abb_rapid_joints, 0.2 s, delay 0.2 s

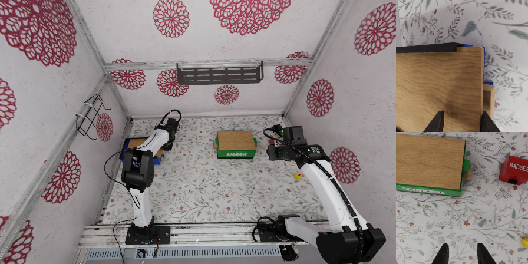R joints 4 68 69 -58 -1 0, 297 -280 229, 57 5 -82, 8 -100 -1, 30. L joints -12 118 92 -53 -32 -5, 439 293 90, 29 47 -83, -1 -87 -50, 39. Camera -115 52 888, 64 1 -77, -2 -100 -3
T_ROB_R: MoveAbsJ [3.7,67.7,69.3,-58.1,-1.3,0.5], vmax, fine, tool0;
T_ROB_R: g_MoveTo 30.1;
T_ROB_L: MoveAbsJ [-12.4,117.7,91.8,-52.6,-31.9,-4.7], vmax, fine, tool0;
T_ROB_L: g_MoveTo 39.2;

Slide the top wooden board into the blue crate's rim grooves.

T_ROB_R: g_MoveTo 29.6;
T_ROB_L: MoveAbsJ [-12.6,117.9,92.0,-51.9,-32.2,-4.8], vmax, fine, tool0;
T_ROB_L: g_MoveTo 38.2;
